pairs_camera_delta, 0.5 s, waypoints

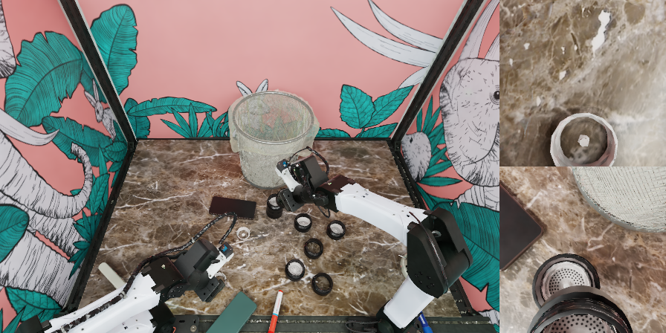R 121 95 903, -34 15 93, 82 -44 37, 53. L -105 326 814, 31 36 88, 69 55 -47, 63. Camera 890, 0 -64 -77

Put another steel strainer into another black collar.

R: position x=-6 y=+0 z=+5 rotation rx=+0.1 ry=+0.2 rz=+0.0 grip=-41 | L: position x=+1 y=+4 z=+6 rotation rx=-0.2 ry=-0.2 rz=+0.1 grip=-1
